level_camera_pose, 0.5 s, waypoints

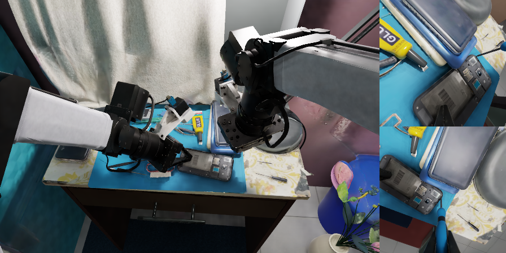R 96 448 299, -4 99 13, 92 -1 38, 12. L -17 524 318, 72 68 15, 55 -42 -72, 0. Camera 546, -2 79 61, 100 2 0
R524612325496599513592499538012 L496631329572568515555458428000

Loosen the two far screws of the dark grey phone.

R525613326496599513500487599000 L494633329569571515558459430000
